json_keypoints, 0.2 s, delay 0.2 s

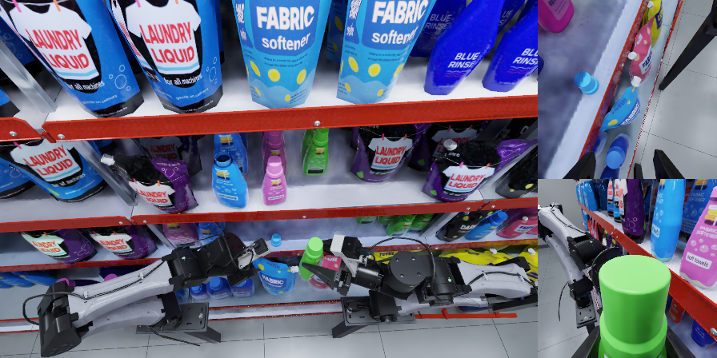R 62 -83 361, 39 91 -11, 92 -40 0, 46. L 121 57 130, 25 -59 -77, -94 -35 -4, 49. Camera -136 -3 969, 54 1 -84, -3 -100 -3
{"right": {"points": [15.3, -192.3, 374.1, 31.9, -69.7, 360.7, 92.9, -95.9, 361.0]}, "left": {"points": [91.2, 127.5, 222.5, 88.8, 44.9, 128.8, 153.7, 69.0, 131.5]}}

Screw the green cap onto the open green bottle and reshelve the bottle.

{"right": {"points": [21.9, -193.1, 412.2, 90.4, -94.8, 399.1, 107.0, -108.8, 398.9]}, "left": {"points": [102.7, 99.2, 192.8, 129.3, 12.4, 107.0, 185.1, 53.7, 110.7]}}
